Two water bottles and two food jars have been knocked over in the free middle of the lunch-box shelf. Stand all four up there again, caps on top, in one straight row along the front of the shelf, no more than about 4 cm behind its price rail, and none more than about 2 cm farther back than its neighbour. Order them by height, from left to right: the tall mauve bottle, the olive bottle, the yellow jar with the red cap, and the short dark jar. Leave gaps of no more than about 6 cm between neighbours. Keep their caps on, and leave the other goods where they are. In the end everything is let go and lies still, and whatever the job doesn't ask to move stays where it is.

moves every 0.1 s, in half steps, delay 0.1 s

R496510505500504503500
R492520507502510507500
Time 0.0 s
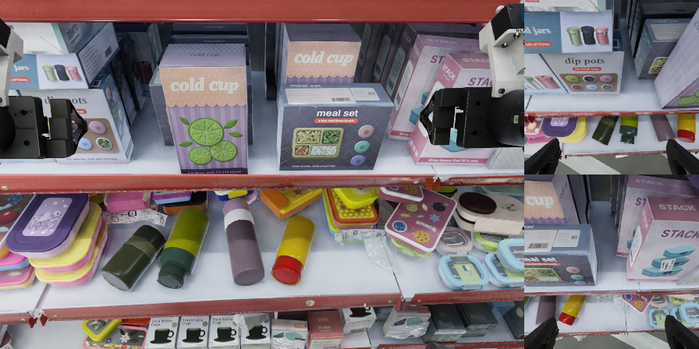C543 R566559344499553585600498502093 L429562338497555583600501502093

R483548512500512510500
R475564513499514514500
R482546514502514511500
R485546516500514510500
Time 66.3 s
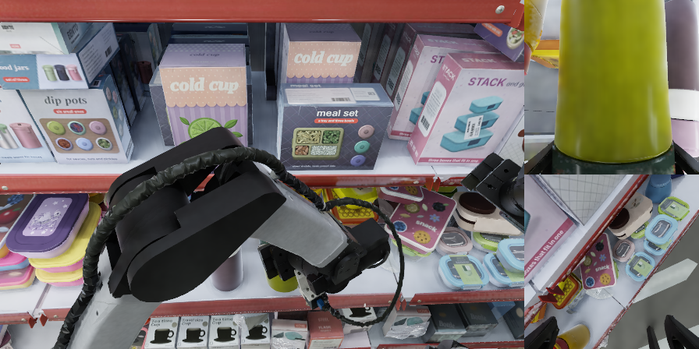C543 R601601343534574558566525429093 L510636349468559574411508456089

L486512565515514519490
L477516553512508517490
L475518546512502514490
L476518532512498511490
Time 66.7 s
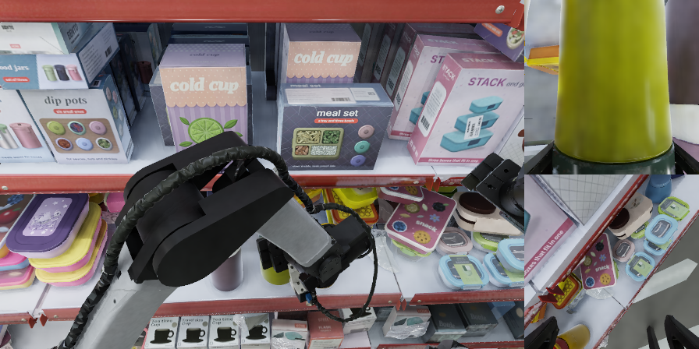C543 R601601343534574558566525429093 L509643357471557577407502463089

L480518520511496508490
L483506512510496507490
L483500512510496507490
L483494512510496507490
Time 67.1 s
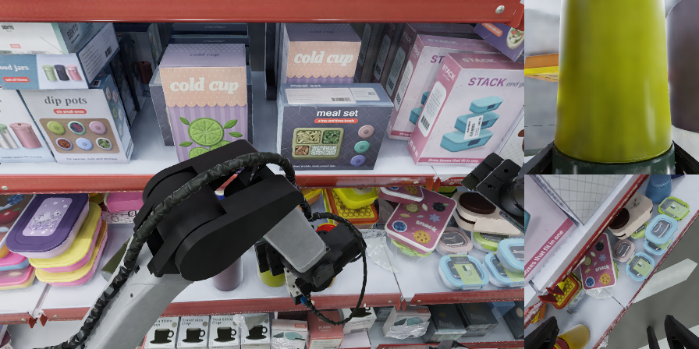C543 R601601343534574558566525429093 L508649358470556577407501463089

L484498508507496508490
L484500505504496508490
L483500502502498507490
L489498502502498507490
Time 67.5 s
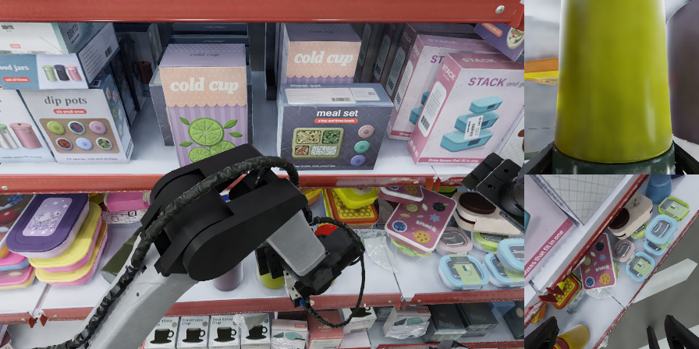C543 R601601343534574558566525429093 L508652358470556577407500464089

L490498500501498506490
L491502498499498504490
L492498501
L493494502
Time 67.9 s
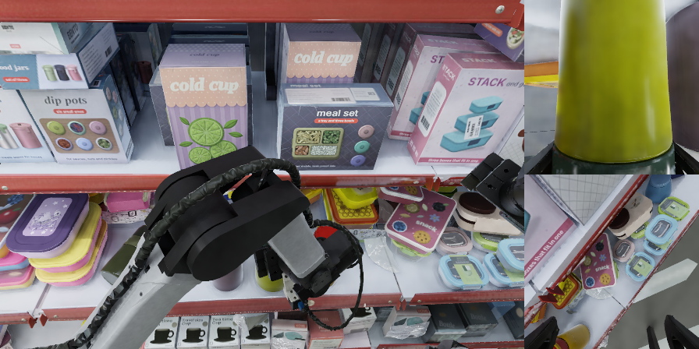C543 R601601343534574558566525429093 L507654358469557577407499464089

L493494502
L493494502
L493494502
L493494502
L494494501
L494494501
L496492502
L498492503
L498494503
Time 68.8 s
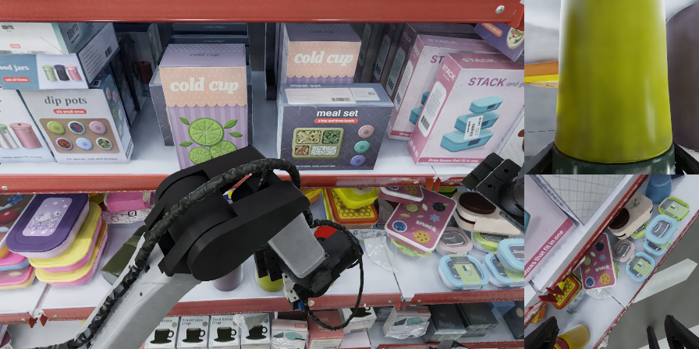C543 R601601343534574558566525429093 L507654358469557576407499463089

L498494503
L500494503
L500494503
L500494503
L500494503
L500494503
L502494504
L500494503
L500494503
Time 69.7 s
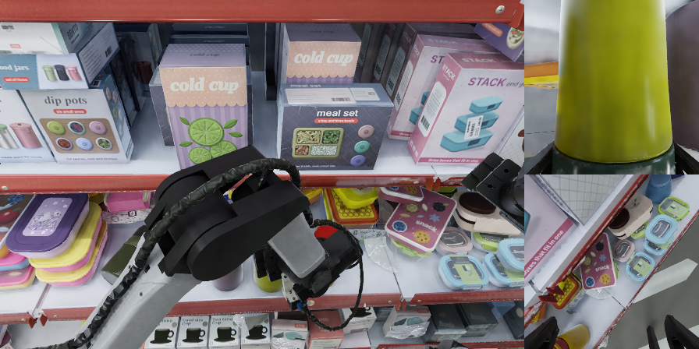C543 R601601343534574558566525429093 L507654357468557576407497463089

L500496503
L500496503
L500496503
L500496503
L500496503
L500496503
L502496501
L503496502
L502496501
L503496502501502498514
L502498501
L502498501
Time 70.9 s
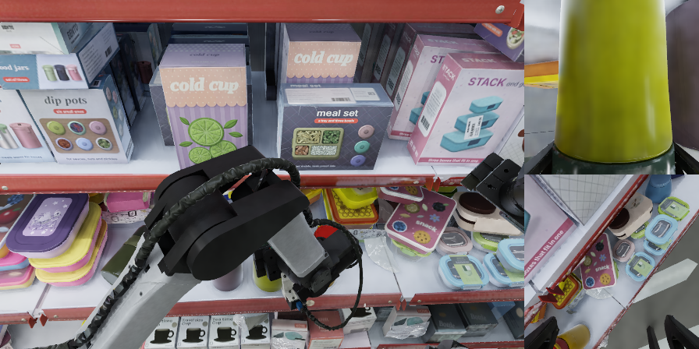C543 R601601343534574558566525429093 L506653358468555577407497463091

L501502496
L500508493
L500510493493502500500
L502496474494500501500
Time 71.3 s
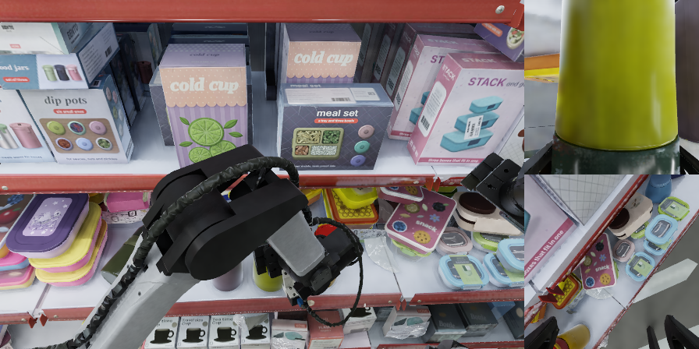C543 R601601343534574558566525429093 L507651359468554578407499463092

L504480458494496501500
L510466444
L517458438498496499500
L519458432501494496500
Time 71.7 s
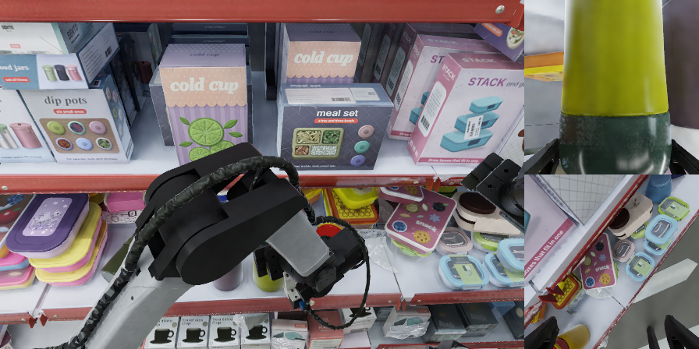C543 R601601343534574558566525429093 L507648355468555577408499462092

L514458433502492494500
L491468430507484488500
L469474429511476483500
L443486429515466477500
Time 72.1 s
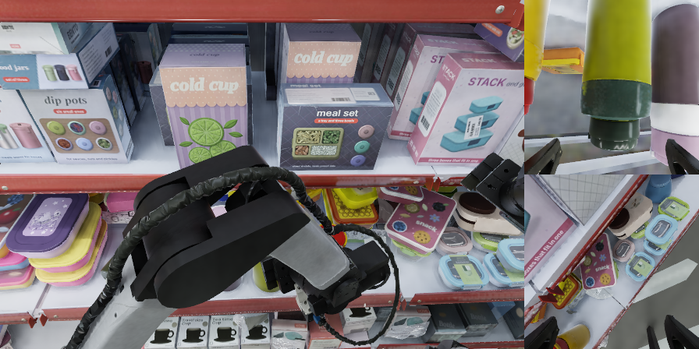C543 R601601343534574558566525429093 L511641345469555578409506460092

L422496428515460474500
L409506438516458472500
L406508448516456469500
L406510461516454469500
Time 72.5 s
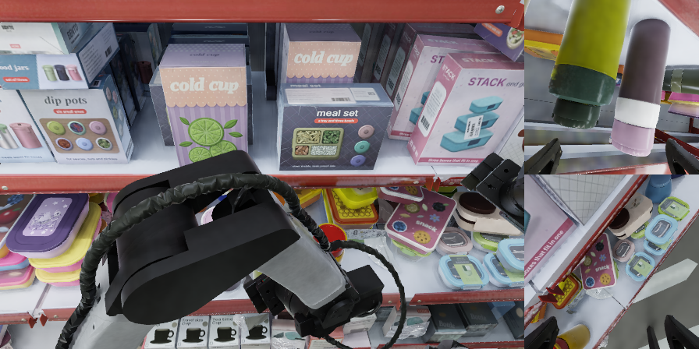C543 R601601343534574558566525429093 L501640336464554576419522446092

L407514470514452468500
L409518474514452468500
L406520478514450465500
L407522480515450467500
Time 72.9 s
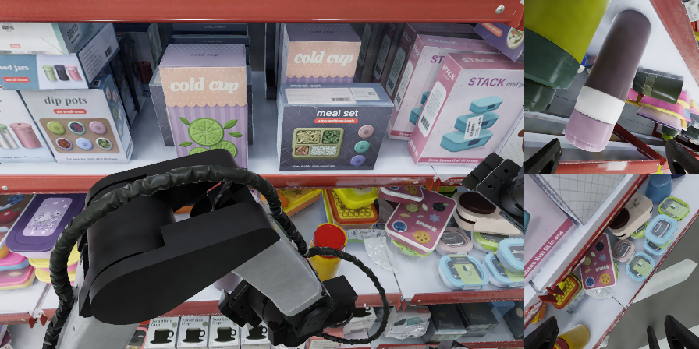C543 R601601343534574558566525429093 L488640332457554572436538433092

L415522480515452467500
L418524483515452467500
L418524483515452467500
L418524485517452468500
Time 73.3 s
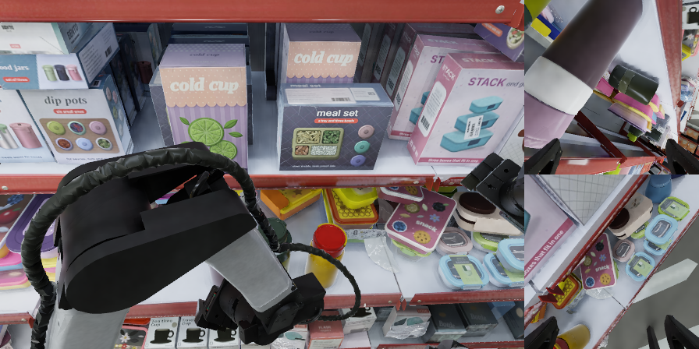C543 R601601343534574558566525429093 L475643330449555566460553425092

L421526488517452468500
L423526489519454469500
L426526489519454469500
L427526490519454469500
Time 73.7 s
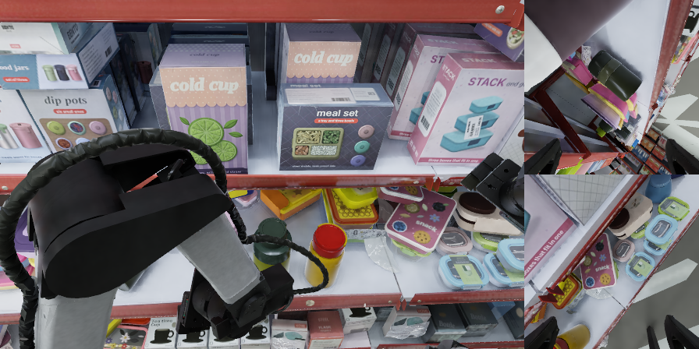C543 R601601343534574558566525429093 L462645329443557559486564424092

L430528489519454469500
L432528491519454469500
L433530489519456472500
L439530491519456472500
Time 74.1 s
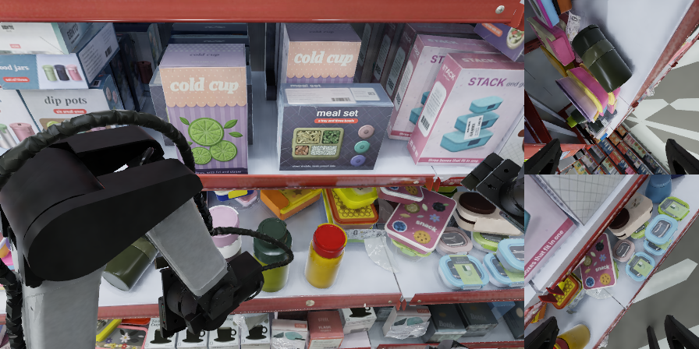C543 R601601343534574558566525429093 L449648328438560551512571431092

L440532492519456472500
L441538495518456473500
L441546495515458477500
L449548511515458477500
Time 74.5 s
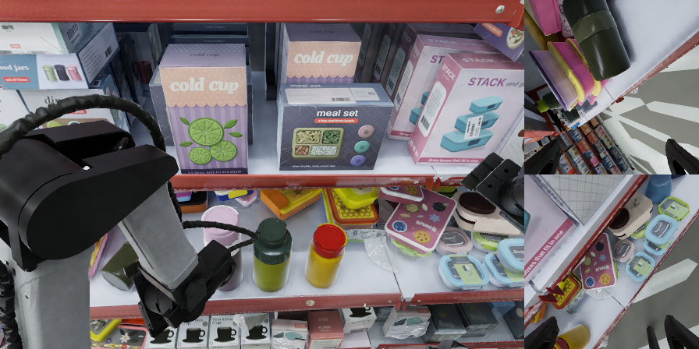C543 R601601343534574558566525429093 L438651327435563542536575444092

L456552522517460475500
L461552528514462475500
L468550536513466477500
L478548539509474482500
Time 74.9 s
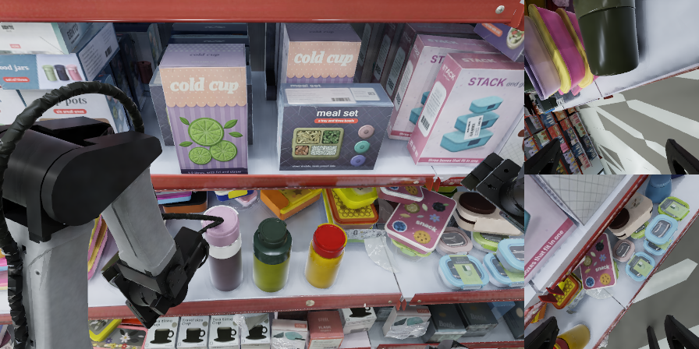C543 R601601343534574558566525429093 L429656330433566533554574461092

L483548535505480484500
L491546531500488487500
L494542528496494489500
L499534514493498492500
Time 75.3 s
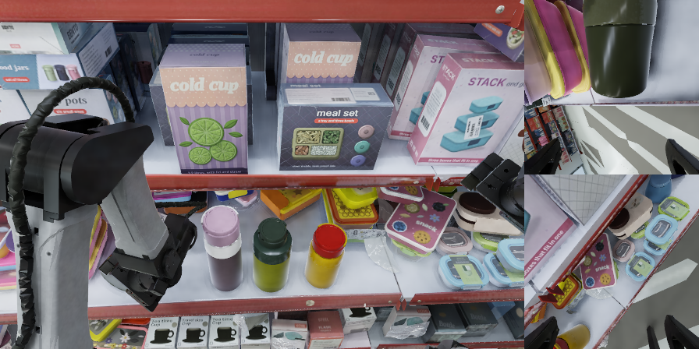C543 R601601343534574558566525429093 L426661338434569529563572472092

L499534512492500494500
L497534508489502494500
L496534505488502496500
L496532505491502496500
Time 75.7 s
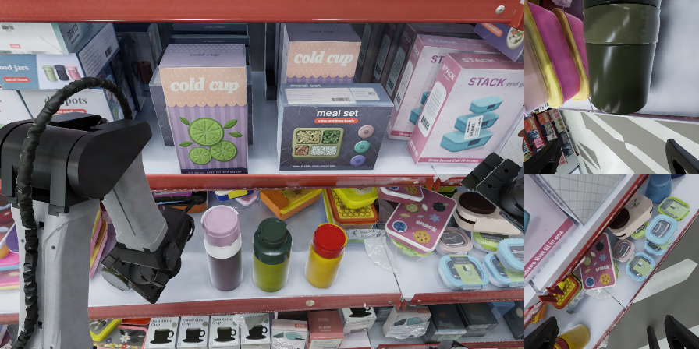C543 R601601343534574558566525429093 L425662342435571529565571472092

L499530504491500496500
L499530502491500496500
L499530502491500496500
L497532498491500496500
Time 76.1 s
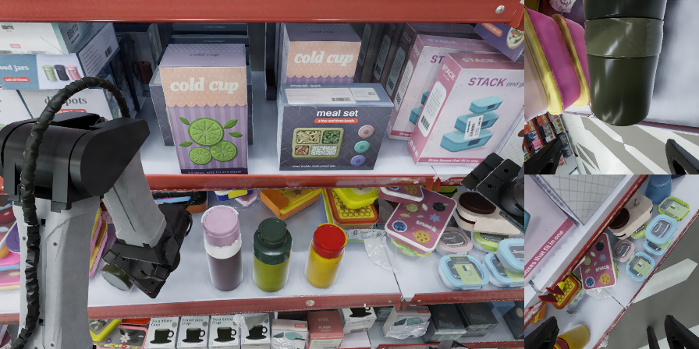C543 R601601343534574558566525429093 L425663345436571529565570472092

L498532496490500497500
L498530496492498497500
L502526494492500497500
L500526490492500497500
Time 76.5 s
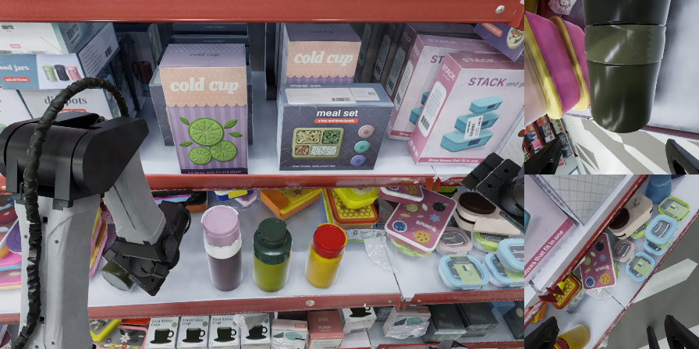C543 R601601343534574558566525429093 L424664346436571529566570472092

L500526487491500498500
L500526487491500498500
L503526487492500497500
L501522488492500497500
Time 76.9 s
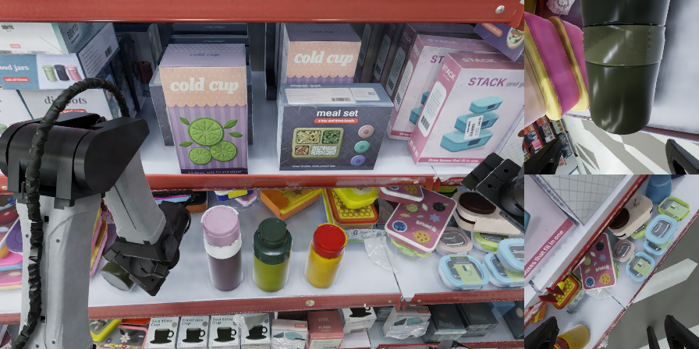C543 R601601343534574558566525429093 L424665346436572528566570471092

L502512494
L501504498
hold
hold
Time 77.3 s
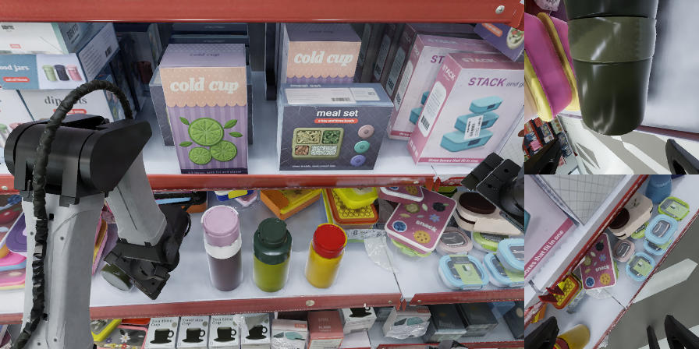C543 R601601343534574558566525429093 L424667345437573527567568470092

hold
L493510512497500498500
L488520529495500496500
L484528541494500495500
L487530540492502494500
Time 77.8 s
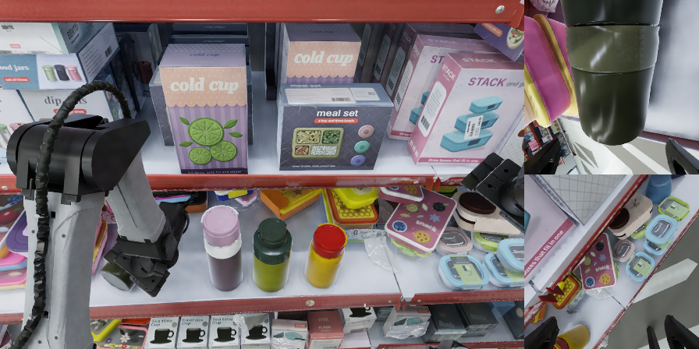C543 R601601343534574558566525429093 L423669348438574525568567470092

L492530534492502494500
L494528528492502494500
L495526526492502494500
L495524524492502494500
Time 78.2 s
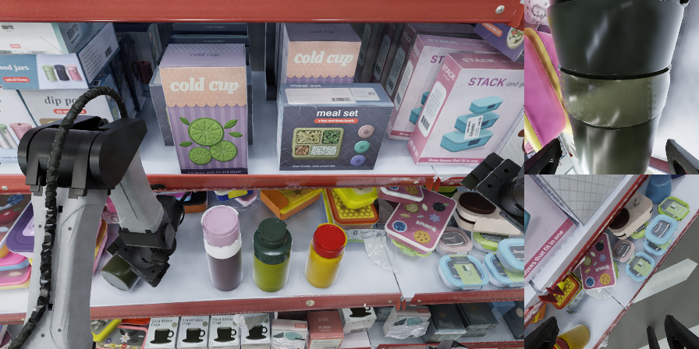C543 R601601343534574558566525429093 L421673355440577523570564469092

L495522524494502495500
L497520520494504495500
L500516510495504496500
L500514507
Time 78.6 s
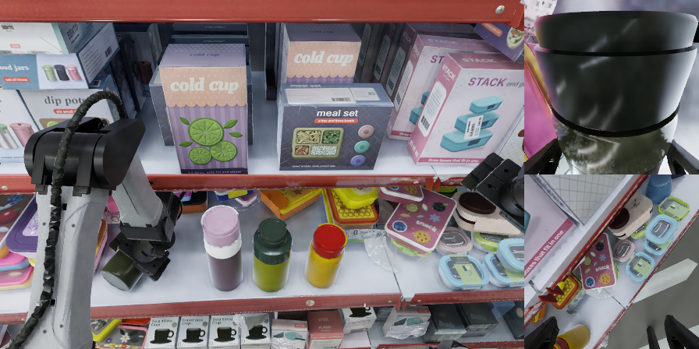C543 R601601343534574558566525429093 L420677359442579522572562468092

L500512507
L500510510
L499508512
L498508509497500498500
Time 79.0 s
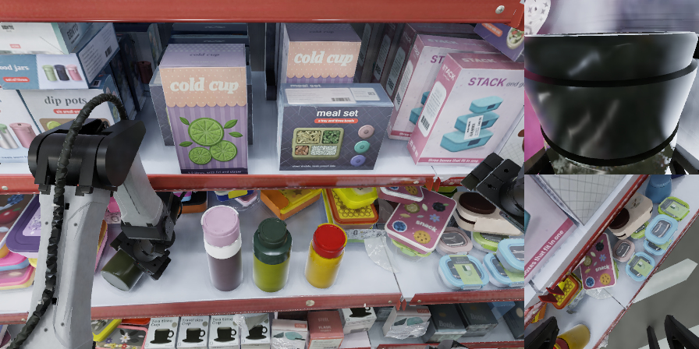C543 R601601343534574558566525429093 L420678361443579522572561467092

L497506510500500497500
L499504512
L500504507
L502504504
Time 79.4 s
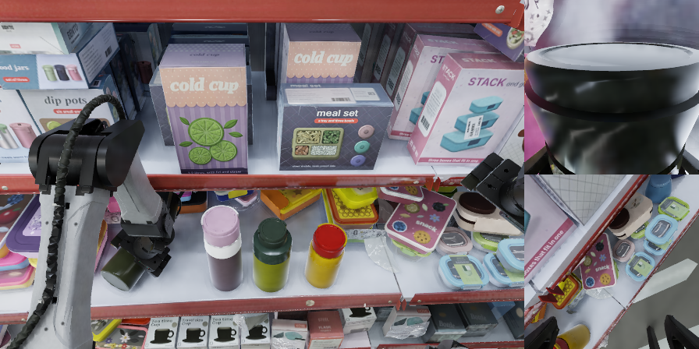C543 R601601343534574558566525429093 L419679363444580522573560468092

L502504501
hold
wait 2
L501502498500502500471
L501502498500502500471
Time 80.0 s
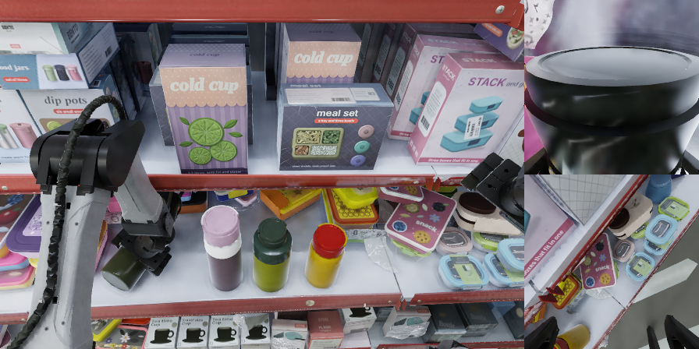C543 R601601343534574558566525429093 L420679363444580522573560468089

L500500500502500501479
L500500500502500501479
L500500500502500501479
L490460513513500510490
L481418525525500519490
L484400531534500528490
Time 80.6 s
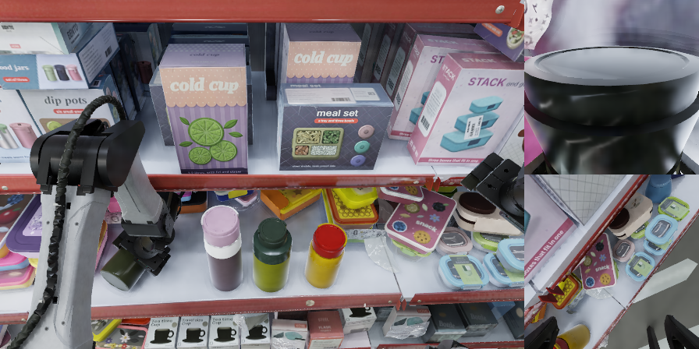C543 R601601343534574558566525429093 L419679362444580522573560467085

L492386544544502538490
L500404550550504540490
L511430538550506540490
L507434520549504532490
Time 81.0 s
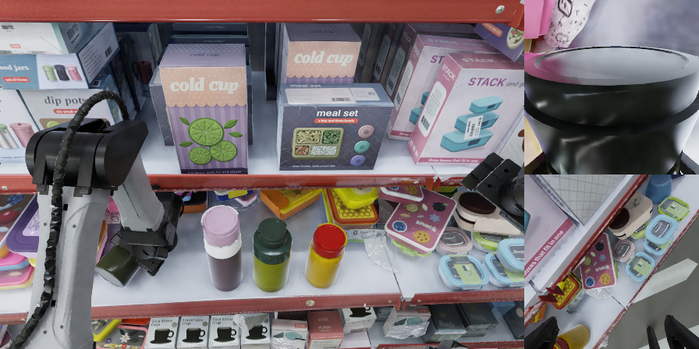C543 R601601343534574558566525429093 L419672362436569533564572472085

L498430509547502524490
L494410478543494513490
L498392460541490506490
L504386465535488504490
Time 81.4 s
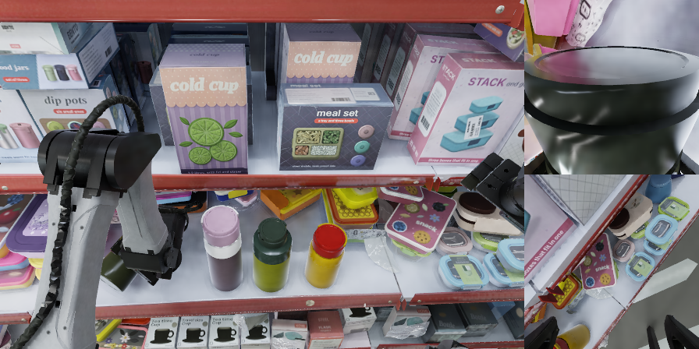C543 R601601343534574558566525429093 L420669356433561542557579477085

L510392487536486502490
L509414494529486502490
L503438482518486503490
L499450474511486506490
